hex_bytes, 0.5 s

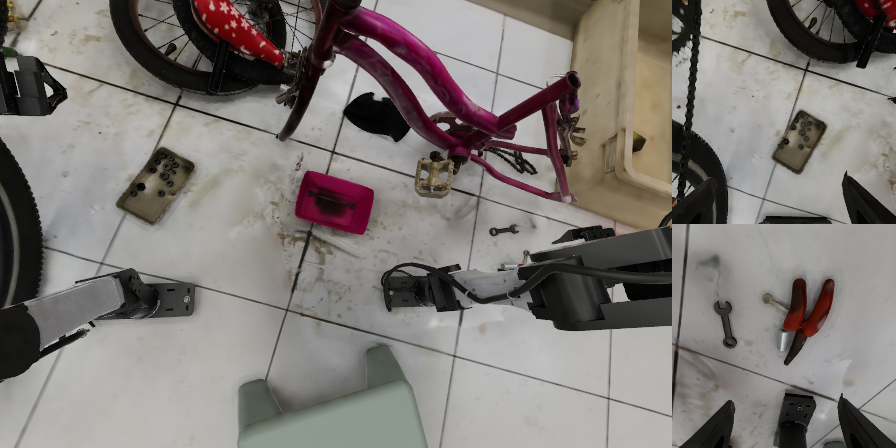R 560 572 68, -4 100 0, 18 1 -98, 73. L -364 402 257, -2 88 48, 100 0 5, 92. Camera 721, 13 97 22, 99 -13 0

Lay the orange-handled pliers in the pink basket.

92F8F4A0E80D7D99E132B800800800800800800000
